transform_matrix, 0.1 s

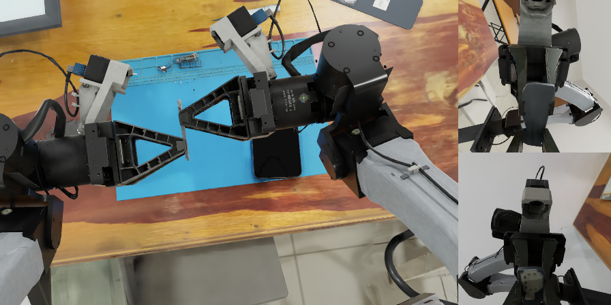R 272 13 274, -2 100 -1, 32 0 -95, 21. L 244 33 264, 0 -100 1, -27 1 96, 19. Camera 15 -6 838, 35 -3 -94, -14 -99 -2
right matrix: 0.947 0.321 -0.017 0.272 0.019 -0.002 1.000 0.013 0.321 -0.947 -0.008 0.274; gripper: 0.021
left matrix: 0.963 -0.270 -0.001 0.244 0.001 0.007 -1.000 0.033 0.270 0.963 0.007 0.264; gripper: 0.019

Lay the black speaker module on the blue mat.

right matrix: 0.947 0.321 0.000 0.276 0.003 -0.007 1.000 0.013 0.321 -0.947 -0.007 0.273; gripper: 0.011
left matrix: 0.970 -0.242 0.000 0.244 0.000 -0.002 -1.000 0.033 0.242 0.970 -0.002 0.260; gripper: 0.007
